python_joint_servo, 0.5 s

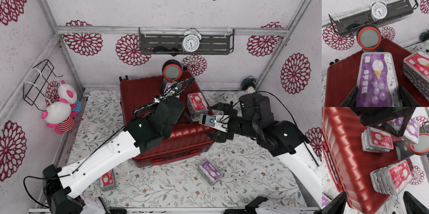R joints 29 67 80 -50 -14 -56, 262 -106 339, 57 59 -58, 78 -17 60, 85. L joints -53 85 86 -26 -39 -4, 335 33 368, 93 -18 -31, -25 -95 -21, 59. Camera -121 77 879, 64 -2 -77, -1 -100 1
right.servo_j([0.512, 1.169, 1.398, -0.870, -0.244, -0.977])
right.gripper.move(0.085)
left.servo_j([-0.919, 1.484, 1.493, -0.452, -0.687, -0.072])
left.gripper.move(0.059)

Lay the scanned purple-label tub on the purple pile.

right.servo_j([0.403, 1.623, 1.971, -0.945, -0.561, -1.671])
right.gripper.move(0.086)
left.servo_j([-0.664, 1.366, 1.211, 0.129, -0.001, 0.731])
left.gripper.move(0.049)
